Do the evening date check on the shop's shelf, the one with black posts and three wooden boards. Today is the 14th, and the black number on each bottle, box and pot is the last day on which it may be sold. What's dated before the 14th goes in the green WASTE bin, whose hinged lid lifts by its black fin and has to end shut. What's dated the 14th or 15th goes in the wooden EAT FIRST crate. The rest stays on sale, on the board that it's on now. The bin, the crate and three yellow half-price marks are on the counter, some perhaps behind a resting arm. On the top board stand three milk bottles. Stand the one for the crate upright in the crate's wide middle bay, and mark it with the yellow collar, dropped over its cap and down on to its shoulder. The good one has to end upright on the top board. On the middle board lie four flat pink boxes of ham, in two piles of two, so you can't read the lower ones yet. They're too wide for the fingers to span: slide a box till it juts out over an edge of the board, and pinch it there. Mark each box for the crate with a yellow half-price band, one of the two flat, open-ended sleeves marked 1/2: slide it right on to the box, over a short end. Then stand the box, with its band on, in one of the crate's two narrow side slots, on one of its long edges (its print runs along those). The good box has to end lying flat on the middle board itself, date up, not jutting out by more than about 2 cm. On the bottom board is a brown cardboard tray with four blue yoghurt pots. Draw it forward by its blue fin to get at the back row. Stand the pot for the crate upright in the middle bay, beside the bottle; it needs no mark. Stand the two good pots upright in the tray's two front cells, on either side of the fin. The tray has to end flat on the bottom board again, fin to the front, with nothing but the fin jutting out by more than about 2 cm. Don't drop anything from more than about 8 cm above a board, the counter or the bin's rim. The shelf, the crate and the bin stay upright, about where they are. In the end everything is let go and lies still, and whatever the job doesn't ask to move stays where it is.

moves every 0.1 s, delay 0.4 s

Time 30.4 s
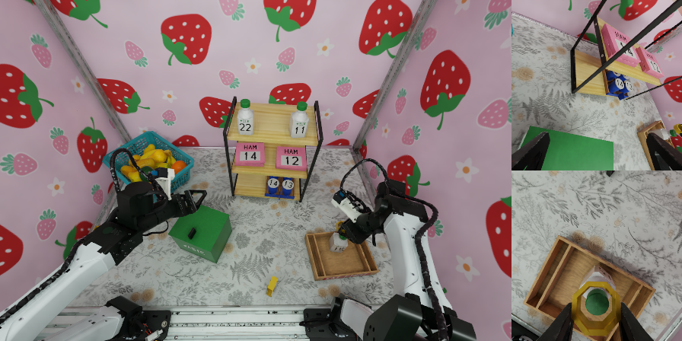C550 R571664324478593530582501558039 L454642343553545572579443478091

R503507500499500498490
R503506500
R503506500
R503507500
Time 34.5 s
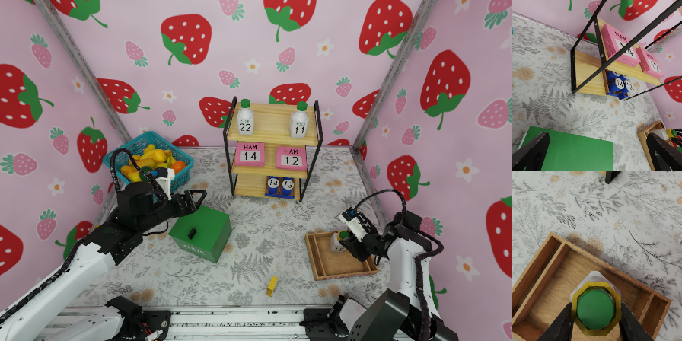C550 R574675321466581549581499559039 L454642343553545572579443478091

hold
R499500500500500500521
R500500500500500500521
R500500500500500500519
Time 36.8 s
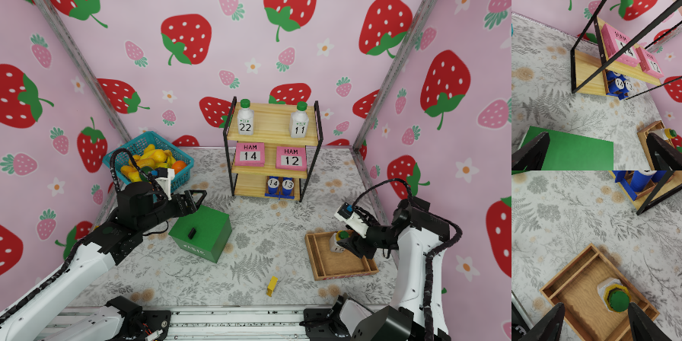C550 R565657316455581537558496581059 L454642343553545572579443478091

R476503484499476491495
R477505482498476491500
R478506481498476492500
R479507480498476492500
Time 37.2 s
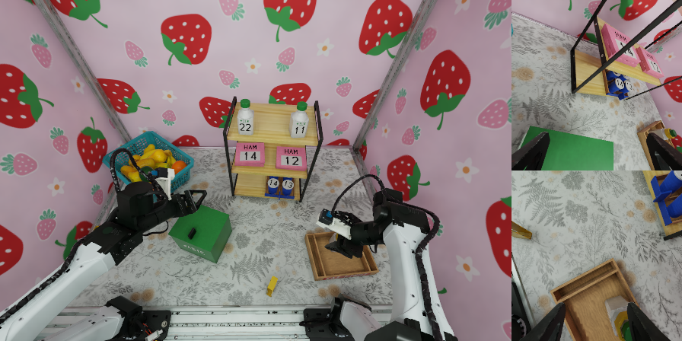C550 R552658313451584523530492595055 L454642343553545572579443478091

R480507480498475492495
R481506480497475492495
R483505481497475491495
R485504483497475491500
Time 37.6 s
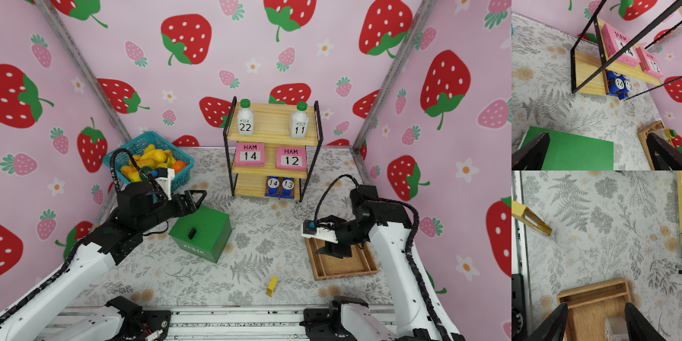C550 R543658309450586510503490599053 L454642343553545572579443478091

R485500485498475491500
R486498487499475492500
R486497486500475492500
R487498485500475491500
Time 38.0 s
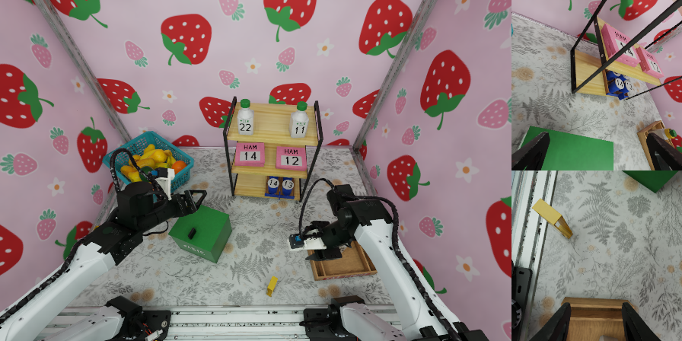C550 R534660304453588495475492597046 L454642343553545572579443478091

R486498485501475491500
R487499485501475491500
R487501485501475491500
R487502484501475492500
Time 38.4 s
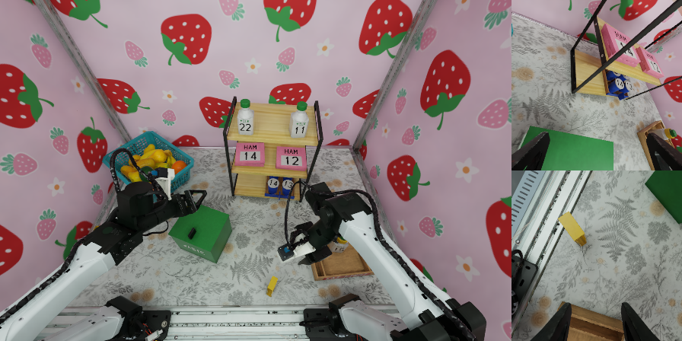C550 R528660300458590485453493588046 L454642343553545572579443478091

R488504484502477492500
R491504485502480493500
R494504488502484493500
R497505493502489494500
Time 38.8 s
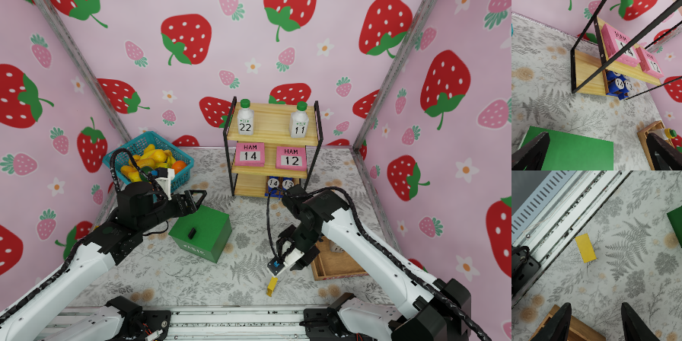C550 R520660296467591476430494572046 L454642343553545572579443478091

R499506495503492495500
R500506497503494495500
R502508496502494495500
R503509496501495494500
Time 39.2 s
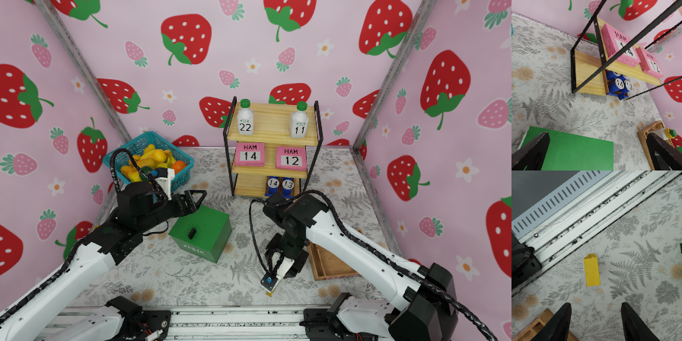C550 R515662290476592469416497555046 L454642343553545572579443478091

R504511495501495494500
R504510495501495494500
R505508497501496494500
R506506499501498494500
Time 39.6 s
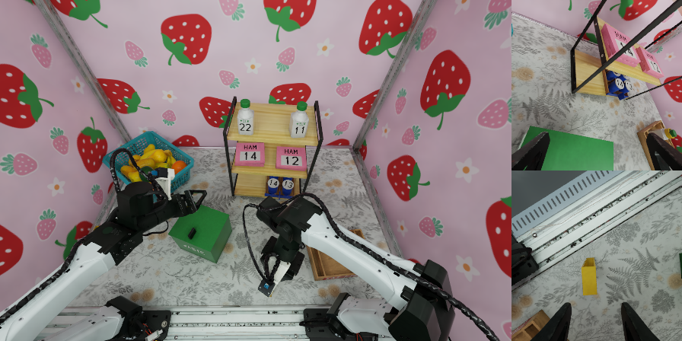C550 R513663288477593470414495550046 L454642343553545572579443478091

R507505500501498494500
R507505499501499495500
R507504499501499495500
R507504499501499495500
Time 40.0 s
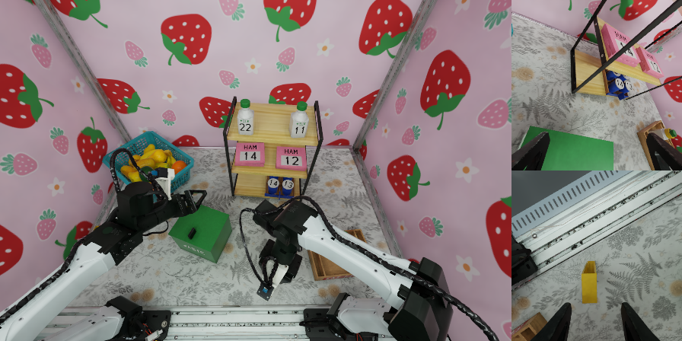C550 R512664287479593469412496548046 L454642343553545572579443478091

R506503499501499495500
R506502499500499496500
R505502498499500497500
R504500498
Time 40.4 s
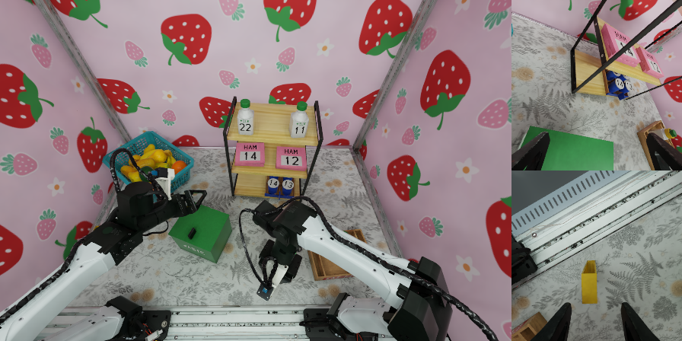C550 R512665287480593470412496547046 L454642343553545572579443478091

R502500499
hold
hold
hold
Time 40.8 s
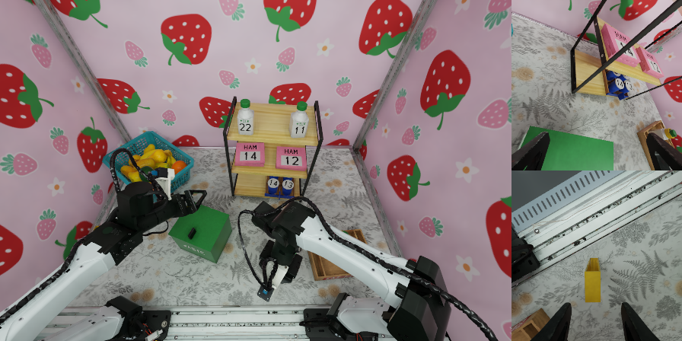C550 R513666287483594470411499547046 L454642343553545572579443478091

hold
R497507500501500501500
R495514500501499502500
R494518499
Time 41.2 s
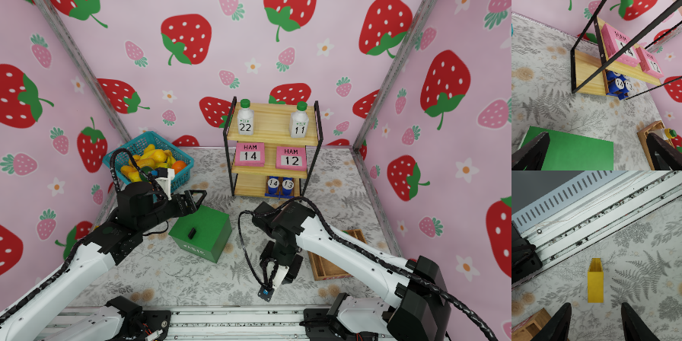C550 R514666287484594470411500547046 L454642343553545572579443478091

R493517499502500503500
R492511500502500503500
R492509501502500503500
R492507501502500503500
R493508499
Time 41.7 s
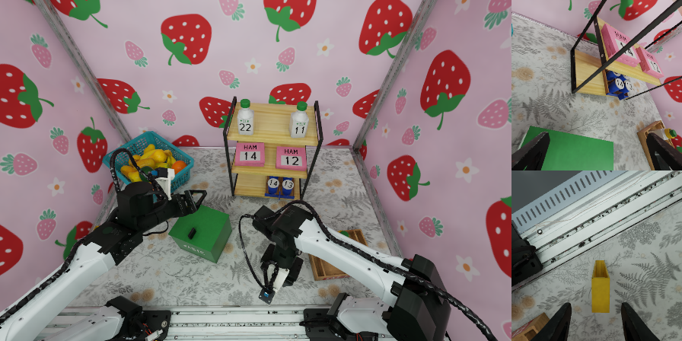C550 R515670286485594469411501546046 L454642343553545572579443478091

R494506500
R494506500
R494506500
R494508498500501502500
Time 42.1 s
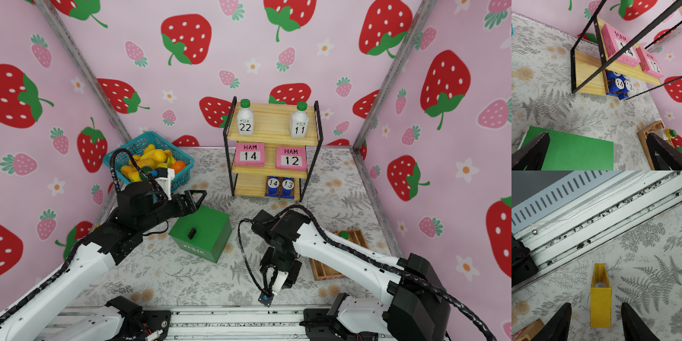C550 R514673285485594469411501545046 L454642343553545572579443478091

R494505499
R493502501
R493501501
R494500501
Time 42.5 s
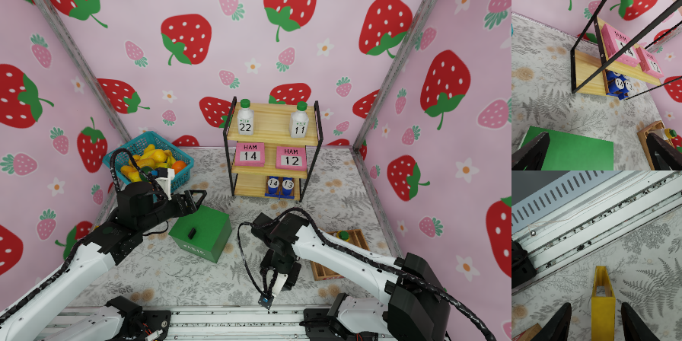C550 R514676284486594469411502545046 L454642343553545572579443478091

R494500500
R494500500
R495500500
R496500500
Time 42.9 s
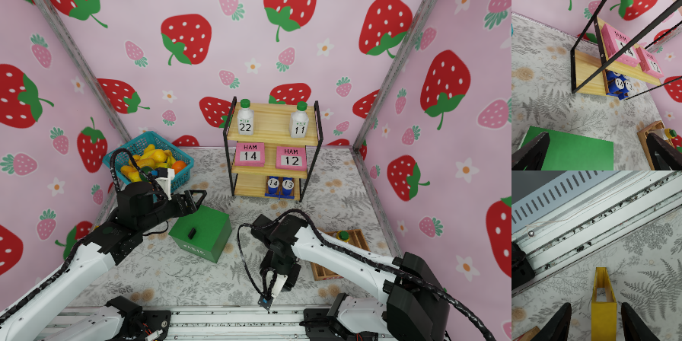C550 R514676284485594469411501546046 L454642343553545572579443478091

R498500499
R499500499
R499500499
R500499499500500500460
